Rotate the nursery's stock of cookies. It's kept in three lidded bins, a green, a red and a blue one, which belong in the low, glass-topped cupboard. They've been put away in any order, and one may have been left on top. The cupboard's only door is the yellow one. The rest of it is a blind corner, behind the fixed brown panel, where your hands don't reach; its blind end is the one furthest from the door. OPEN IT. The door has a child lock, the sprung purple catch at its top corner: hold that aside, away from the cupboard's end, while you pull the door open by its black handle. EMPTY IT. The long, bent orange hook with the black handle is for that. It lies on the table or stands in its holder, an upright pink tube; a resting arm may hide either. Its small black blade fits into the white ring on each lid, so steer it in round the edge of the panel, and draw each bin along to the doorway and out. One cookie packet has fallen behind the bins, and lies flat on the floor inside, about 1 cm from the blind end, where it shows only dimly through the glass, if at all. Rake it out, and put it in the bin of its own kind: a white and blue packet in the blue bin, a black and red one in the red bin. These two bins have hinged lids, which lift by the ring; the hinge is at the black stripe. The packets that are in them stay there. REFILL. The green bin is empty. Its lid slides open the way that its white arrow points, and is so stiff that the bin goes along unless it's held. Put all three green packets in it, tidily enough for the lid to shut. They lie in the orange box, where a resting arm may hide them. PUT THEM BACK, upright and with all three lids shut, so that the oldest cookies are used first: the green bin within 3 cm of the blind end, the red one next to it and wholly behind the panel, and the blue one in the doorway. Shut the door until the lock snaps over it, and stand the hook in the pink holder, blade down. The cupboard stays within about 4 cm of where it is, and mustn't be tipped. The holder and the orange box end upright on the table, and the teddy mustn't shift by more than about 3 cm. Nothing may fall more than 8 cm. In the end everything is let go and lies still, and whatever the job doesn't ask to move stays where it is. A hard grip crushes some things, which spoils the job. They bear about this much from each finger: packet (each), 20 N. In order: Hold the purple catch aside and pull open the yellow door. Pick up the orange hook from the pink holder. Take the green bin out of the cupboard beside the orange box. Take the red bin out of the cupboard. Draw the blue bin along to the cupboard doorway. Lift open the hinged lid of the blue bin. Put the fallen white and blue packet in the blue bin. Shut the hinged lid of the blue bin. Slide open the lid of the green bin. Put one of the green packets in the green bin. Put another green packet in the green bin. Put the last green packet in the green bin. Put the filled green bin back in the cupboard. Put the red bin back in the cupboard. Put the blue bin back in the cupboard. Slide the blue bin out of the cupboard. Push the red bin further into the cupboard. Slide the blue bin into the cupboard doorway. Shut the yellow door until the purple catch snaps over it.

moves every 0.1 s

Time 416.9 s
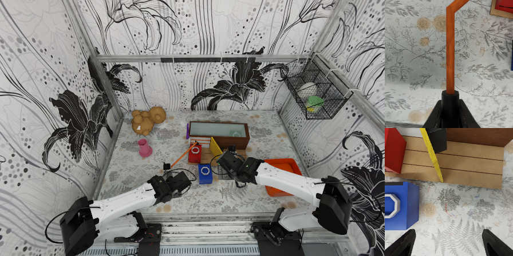C550 R543699347498587549600500504084 L473708328499590543599495513017

L493505492502502498490
L494505493
L496503495
L496503497501501499490
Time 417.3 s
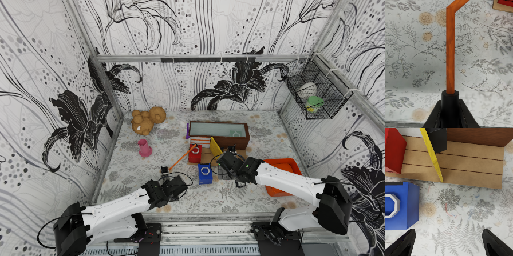C550 R543699347498587549600500504084 L471710325502590544599493510017

L495505496
L496503498
L497503498501500499490
L497504497501501499490
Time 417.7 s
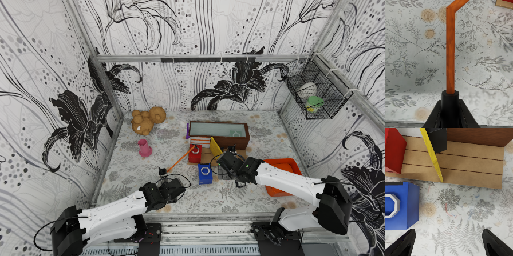C550 R543699347498587549600500504084 L469711323503590544599493509017

L496505496
L497503497
L499502499
hold
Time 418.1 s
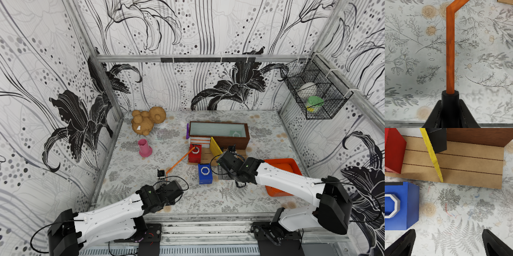C550 R543699347498587549600500504084 L468711322504589545599491508017

hold
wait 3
L501501501
L501502502500500501490
L501505502498500504490
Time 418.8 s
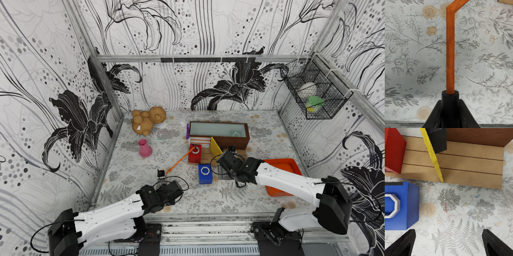C550 R543699347498587549600500504084 L468712322503590544599493508017

L502507502497500506490
L503504502498500504490
L505498503
L503497500
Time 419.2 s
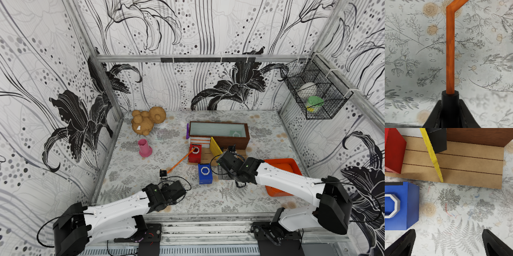C550 R543699347498587549600500504084 L468714323498590543600498509017

L502497499
L502497499
L502497499
L502497499
L502498499
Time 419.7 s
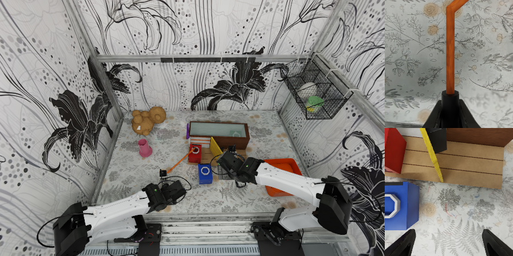C550 R543699347498587549600500504084 L468714323498590543600498509017

L503498499
L503499499
L502500500
hold
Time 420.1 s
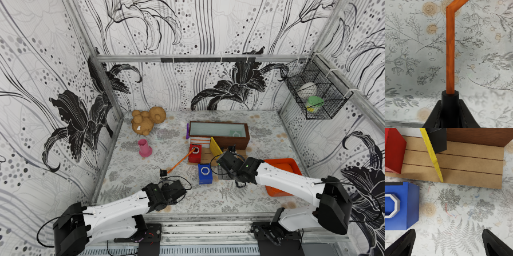C550 R543699347498587549600500504085 L468713323499591542600497509017

hold
hold
L501500501
L502499501499500501490
L505498503
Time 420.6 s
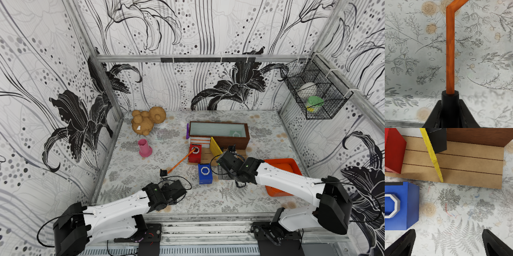C550 R543699347498587549600500504085 L468713323499591542600497509017

L508496505499500502490
L511495507
L512495507499500502490
L512496508
